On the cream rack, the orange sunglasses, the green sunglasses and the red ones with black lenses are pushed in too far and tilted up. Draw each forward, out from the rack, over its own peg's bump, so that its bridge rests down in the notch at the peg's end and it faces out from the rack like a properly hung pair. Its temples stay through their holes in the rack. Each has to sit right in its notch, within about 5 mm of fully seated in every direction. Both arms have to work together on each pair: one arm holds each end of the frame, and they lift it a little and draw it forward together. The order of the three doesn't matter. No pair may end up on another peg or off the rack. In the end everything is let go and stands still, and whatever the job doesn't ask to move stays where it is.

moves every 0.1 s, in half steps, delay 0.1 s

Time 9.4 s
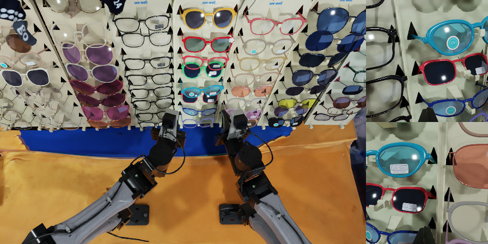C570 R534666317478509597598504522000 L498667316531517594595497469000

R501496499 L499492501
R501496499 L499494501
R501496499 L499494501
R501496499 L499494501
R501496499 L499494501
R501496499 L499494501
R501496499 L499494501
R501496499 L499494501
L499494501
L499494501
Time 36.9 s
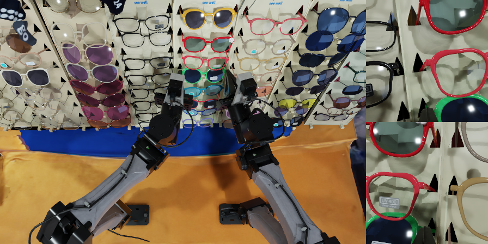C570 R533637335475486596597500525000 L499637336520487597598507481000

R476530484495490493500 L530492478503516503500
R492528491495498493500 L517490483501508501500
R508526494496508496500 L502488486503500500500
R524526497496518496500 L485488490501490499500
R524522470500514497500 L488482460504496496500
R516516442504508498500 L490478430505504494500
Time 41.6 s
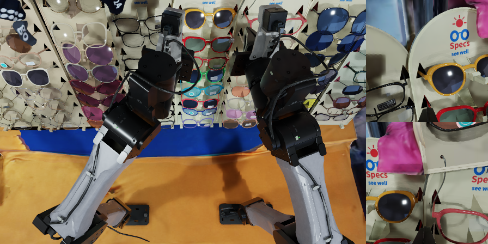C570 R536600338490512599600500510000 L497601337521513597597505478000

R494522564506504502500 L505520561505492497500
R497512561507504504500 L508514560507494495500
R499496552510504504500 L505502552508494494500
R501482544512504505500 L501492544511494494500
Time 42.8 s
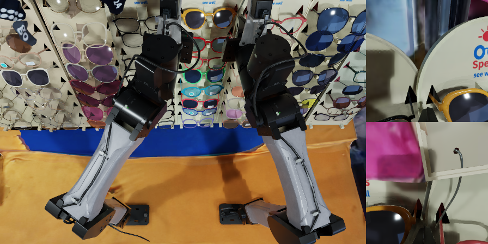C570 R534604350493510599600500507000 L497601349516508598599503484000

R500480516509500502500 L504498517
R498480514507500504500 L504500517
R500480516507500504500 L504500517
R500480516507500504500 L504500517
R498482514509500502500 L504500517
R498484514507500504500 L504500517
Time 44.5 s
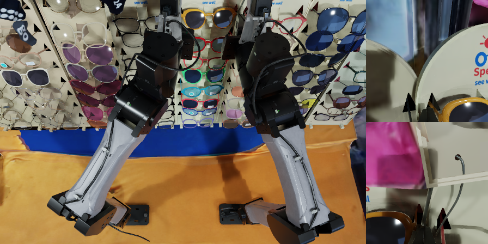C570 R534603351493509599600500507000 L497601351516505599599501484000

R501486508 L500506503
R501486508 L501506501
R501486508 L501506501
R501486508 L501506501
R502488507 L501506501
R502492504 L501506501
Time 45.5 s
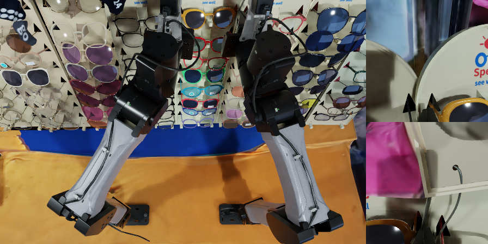C570 R534602352493506600600501507000 L497600351516505599599501484000

R480500498501488501500 L518508500499510501500
R460500497501476501500 L535510496499520501500
R447502493500470500500 L548514494496526502500
R443506492499470501500 L551518494496526502500
R439508491497468500500 L558520492495526503500
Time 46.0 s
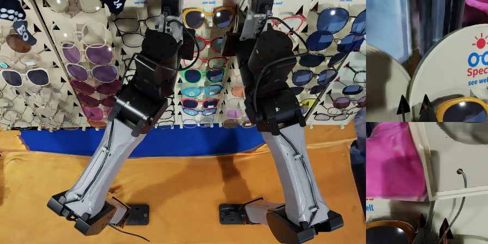C570 R533601352490505599599502510000 L499600351520505598598501480000

R436508491497468500500 L559522491495526503500
R430510489497466500500 L566524489495528503500
R426510487497464500500 L572526489495530503500
R421510486497462500500 L576528487495534503500
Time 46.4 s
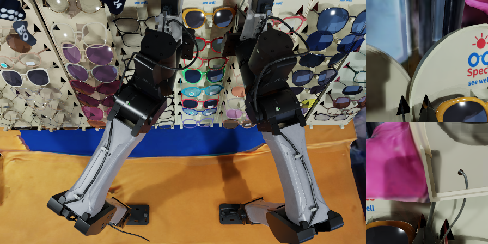C570 R533601352489505599599502511000 L499600351521505598598501479000

R414512485497458500500 L581528487493536505500
R410512484497456500500 L587530483492538503500
R405512483497454500500 L591532482492540503500
R405512483497456500500 L590532483492540503500
R405512483497456500500 L590532483492538503500
R407512484497456500500 L590532483492538503500
R407512484497456500500 L590532483492538503500
R407512484497456500500 L590532483492538503500
R405512483497456500500 L590532483492538503500
R405512483497456500500 L590532483492538503500
R407512484497456500500 L590532483492538503500
R408510480499454501500 L585520476496538504500
R411508477499452501500 L583512472499536504500
R412506476501452501500 L582506468500536503500
R413506474501452501500 L579500466503534503500
R415506473501452501500 L577496464503534503500
R416508468501454501500 L576494460506532502500
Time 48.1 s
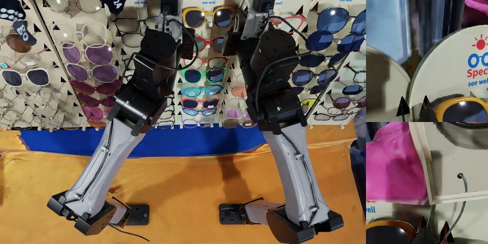C570 R533600353487504599599502513000 L499600351521504598598501479000

R416508468501454501500 L576492460506532502500
R417506467503452503500 L576490460506532502500
R419502465503450503500 L576486460507532504500
R421502465504452501500 L577486459507534504500
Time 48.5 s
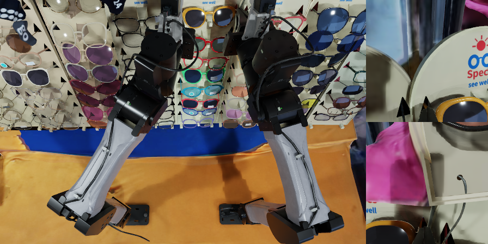C570 R533600353485503599599503515000 L499600351520503598598501480000

R421504465504454498500 L578486460509534502500
R424506465504458498500 L577490461507534504500
R424506465501458499500 L576490460506534502500
R423506466501460499500 L577490459506534502500
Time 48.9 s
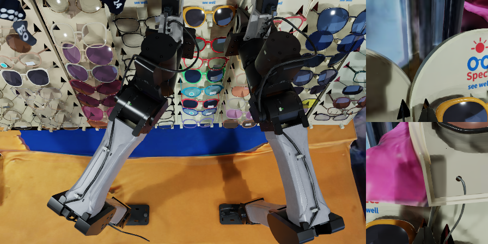C570 R533600353483501598598503517000 L499599351520501598598502480000

R423506466500460497500 L577492459504534501500
R423506466500460497500 L577492459504534501500
R423506466500460497500 L577492459503534503500
R423506466500460497500 L577492459503534503500
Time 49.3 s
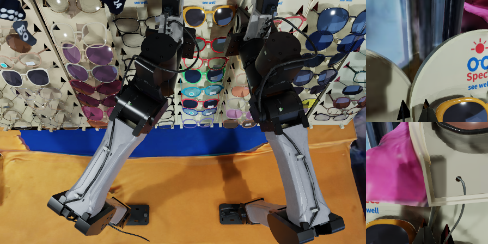C570 R533600353482501598598503518000 L499599351520501598598502480000

R423506466500460497500 L577492459503534503500
R418500462504460498500 L575486457509534502500
R411494459508460499500 L577478456514534502500
R415502454504454501500 L577488453509534505500
R418514451497448503500 L578500451502534507500
R419516450496444502500 L576502450499534507500
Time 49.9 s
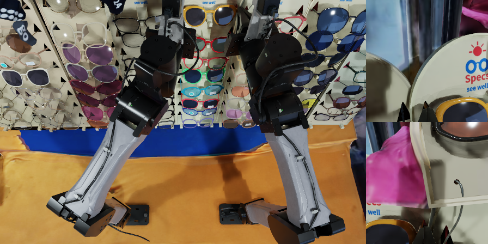C570 R533599352482498598598503518000 L499598351520498598598503480000

R416516450496442502500 L576504450499534507500
R412516451496448502500 L574504450499534507500
R408516450494454500500 L571504450499532507500
R409510449499456499500 L572498449502532504500
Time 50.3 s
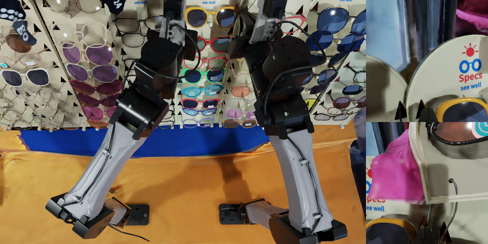C570 R534598350478497597597505523000 L500598349521498598598503479000

R410506447503458500500 L571494448506532502500
R410510447501458499500 L573498447504534504500
R412512449501458499500 L572500449504534504500
R412514449501458499500 L575502449503534505500
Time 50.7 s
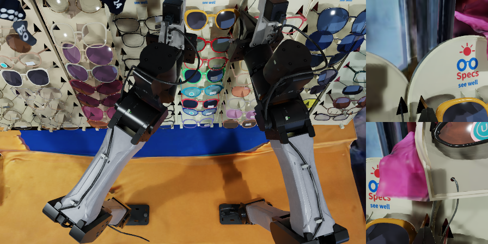C570 R534597348477496597597505523000 L499597347521496598598503479000

R413518450499458499500 L576506450502534504500
R414516453499458499500 L577504453502534504500
R414514458499458499500 L575502457502534504500
R413516463497458497500 L576504460500534506500
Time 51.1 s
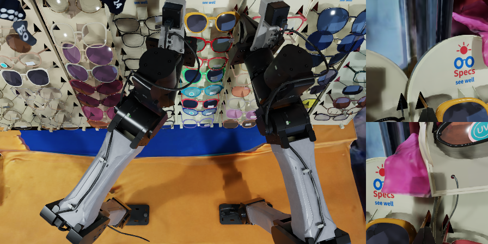C570 R534597346476495597597505524000 L499597345521496598598503479000

R413518463497458497500 L574504462500534506500
R413518463497458497500 L576504463500534506500
R411518464497458497500 L576506463500534506500
R413518463497458497500 L576506463500534506500
R413518463497458497500 L576504463500534506500
R407520463498456496500 L572506467502536507500
R401524461499452492500 L569506470502536507500
R398526461499450492500 L568506472502536507500
R398524461499452492500 L568506472502536507500
R401522461499452492500 L569504470503538505500
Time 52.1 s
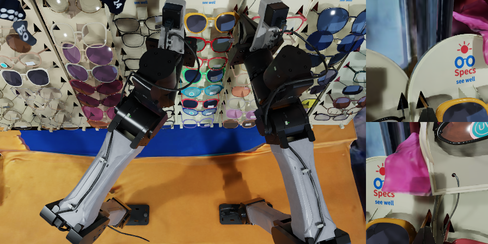C570 R534598346476495597597505524000 L499598345520496598598503480000

R403520459499452492500 L570504469503538505500
R405518459499452492500 L573502466500538506500
R405518459499452492500 L573500466500538506500
R405518459499452492500 L573500463500538506500
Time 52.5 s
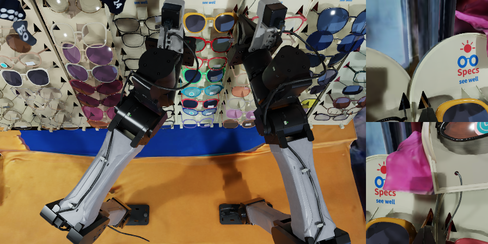C570 R533598346476495597597505525000 L499598346520495598598503480000

R405516459499452492500 L574500464500538506500
R405516459499452492500 L573500463500538506500
R410520460498454490500 L573494460500538506500
R416524463497456492500 L574490456502536504500
R419528465495456490500 L574486453502536504500
R423530466495458490500 L575482449502536504500
R427534468492458491500 L575476446502534504500
R429536469492458491500 L575476446502534504500
R424536468492458491500 L572480449502534504500
R420536469492458491500 L568492456500532506500
R419534468492458491500 L566500459499532507500
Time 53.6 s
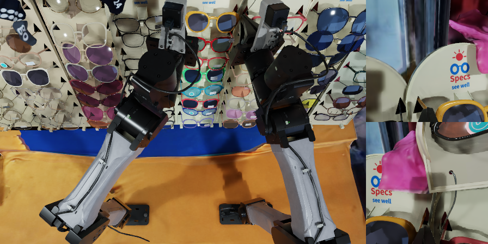C570 R534599346476495597597505524000 L500595344521493597598502479000

R420530467492458491500 L566500459499532507500
R420530467492458491500 L564500461499532507500
R420530467492458491500 L564500461499532507500
R420530467492458491500 L566500459498532509500
R420530467492458491500 L566500462498532509500
R416532465492456491500 L563510465496530510500
R411532464492456491500 L560518468494530510500
R410534463492456491500 L561524471492528512500
R408534462492454491500 L559530472491528513500
R406536462491454489500 L559534475491528513500
R404538460491454489500 L557540478490528515500
R404538460491454489500 L555544480487526515500
R403538459490454491500 L555546480485526516500
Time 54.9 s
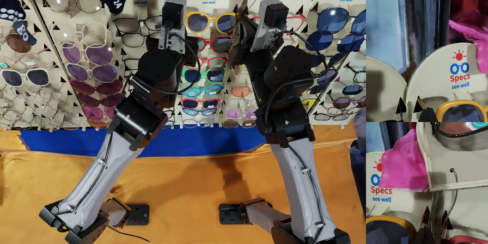C570 R534599346476496597597505524000 L500595344521493598598502479000

R404538460490454491500 L555544480487526515500
R404538460491454489500 L555544480487528515500
R404538460491454489500 L557542478487528515500
R404538460491454489500 L557540478487528515500
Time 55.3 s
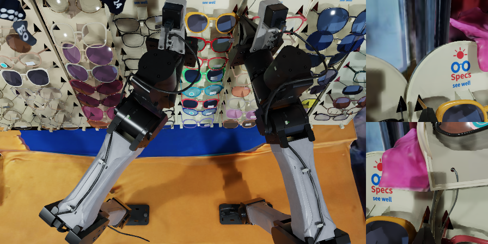C570 R534599346476496597597504524000 L500596344521494598598503479000

R404538460490454491500 L557538478488528513500
R404538460490454491500 L558538477488528513500
R406536462490454491500 L558536477488528513500
R406538462490454491500 L558536477488528513500
R406542462490454491500 L560546478487528515500
R404546463488454489500 L560554481485528516500
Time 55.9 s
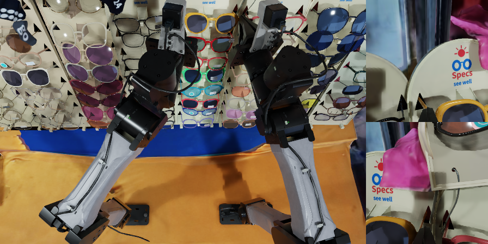C570 R534599346476496597597504525000 L500596344521495598598503479000

R425544471488464489500 L546548485487522515500
R445542478488474489500 L533538487488514513500
R465540485490486491500 L519526488491508510500
R483540493490496491500 L505516488494502510500
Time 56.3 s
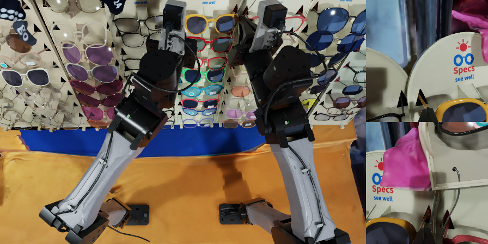C570 R534599346476496597597504525000 L499598345520496598598504480000

R501538496488504492500 L490512491495494509500
R517538499488514492500 L471510493495484509500
R514530469491510492500 L478504464496490507500
R511524440495506493500 L486498434498498506500
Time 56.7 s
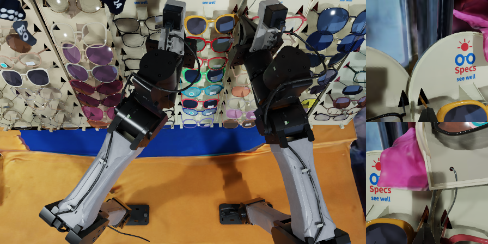C570 R535600347478496597597504522000 L499598345519497598598504481000

R505522435495500493500 L490494430
R502502419493496496500 L478478416494502498500
R501496415487492497500 L466474411488500492500
R497512431481490497500 L470488425484500494500
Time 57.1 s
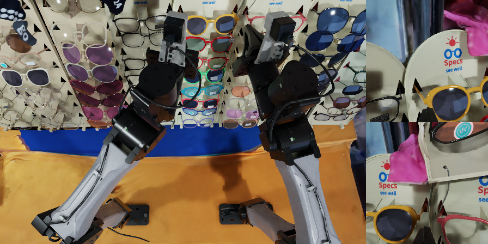C570 R536598338479495598598504522000 L500598337522497598598503478000

R504526423470492495540 L467506420471498493540
R508538419461494495540 L464522420463496497540
R506542427461494495540 L463526427464494498540
R505548435461494495540 L461532436466492502540
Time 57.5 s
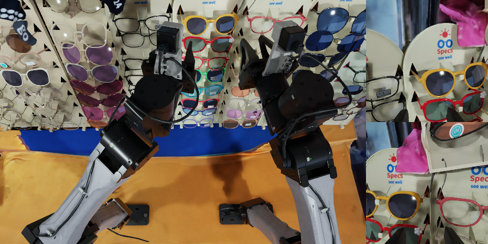C570 R538597329478503597597506522043 L500598327525507597597497475043

R504556445460494494540 L461538444468490506540
R503560449458494493526 L464538447469490508525
R501558450460494494510 L469538451471490509509
R499556462464494495500 L471534461475490507500
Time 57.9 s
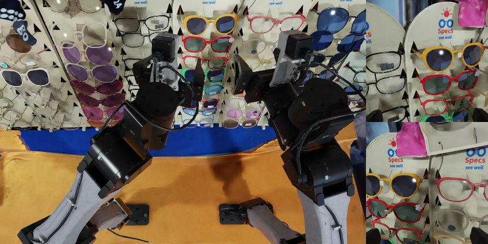C570 R540599322478516596598507521090 L498601320524520595597493477089

R497558468467494495500 L473534468478490510500
R495554472470494495500 L477534474479490511500
R494546471471494496500 L480532474479492511500
R497538468476494497500 L479528473482492511500
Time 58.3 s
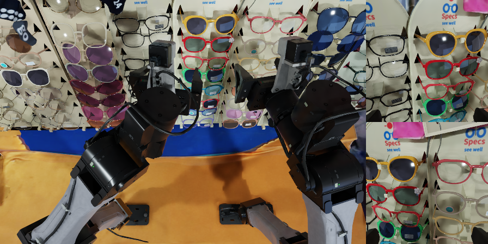C570 R541602319479526594598508520091 L496604317522528593597492479091

R497536468476494497500 L477524472484492509500
R497538468476494497500 L476522470485492511500
R494534473479494497500 L477518477488492511500
R494534479483494498500 L478516483491492510500
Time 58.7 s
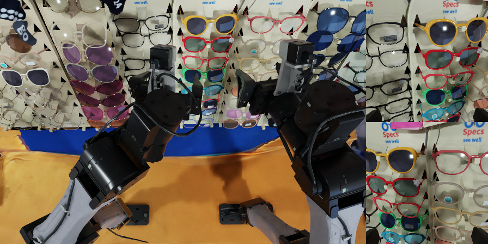C570 R542603316479532593598508519091 L496606314522534592598492480091

R493532483484494500500 L478514489494492510500
R492528485487494499500 L480510490495492509500
R491526486487494499500 L481508488496494507500
R491524486489494498500 L481506488496494507500
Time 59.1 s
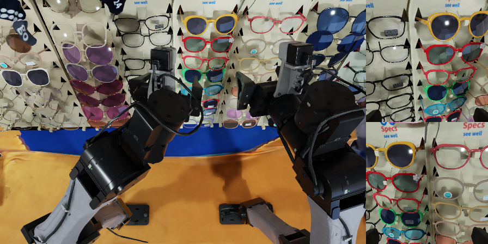C570 R542604315479534592598509519091 L496607314520536591598492481091

R494522486490494499500 L481506488498494509500
R494522486490494499500 L481504488498494509500
R492520485490494499500 L481504488499494507500
R491520484490492499500 L481504488499494507500
R492520485490494499500 L481504488499494507500
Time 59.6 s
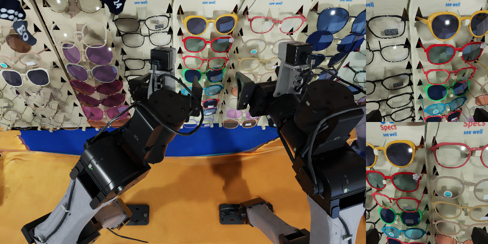C570 R542605315479535591598509519091 L496607314520537591598492481091

R492520485490494499500 L482504490499494507500
R491520486490494499500 L482504490499494507500
R494520486490494499500 L481504491499494507500
R494520486491494498500 L482504490499494507500
R494522486491494498500 L482504490499494507500
